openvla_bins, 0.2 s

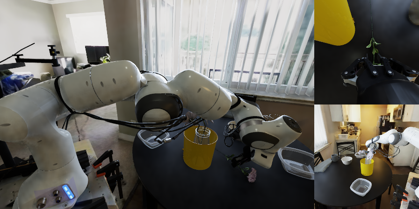R 396 293 750, -15 67 73, 94 -13 32, 40. Camera 608, 0 -91 -40

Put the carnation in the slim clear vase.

127 132 131 128 128 128 116
